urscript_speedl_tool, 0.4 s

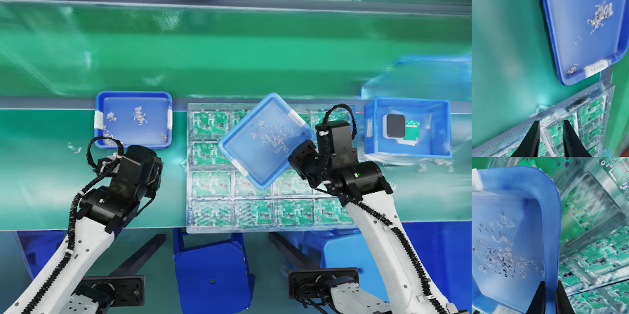R 199 690 64, -24 94 23, 66 33 -68, 10. L -164 724 52, 11 90 42, 19 -44 88, 23. Camera 816, 7 99 10, 100 -7 0

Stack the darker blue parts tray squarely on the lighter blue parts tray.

speedl(in_tool([0.088, 0.062, -0.042, 0.01, 0.10, 0.22]), a=5) # right
rq_move(255) # right
speedl(in_tool([0.084, 0.019, 0.041, -0.15, 0.13, -0.23]), a=5) # left
rq_move(191) # left
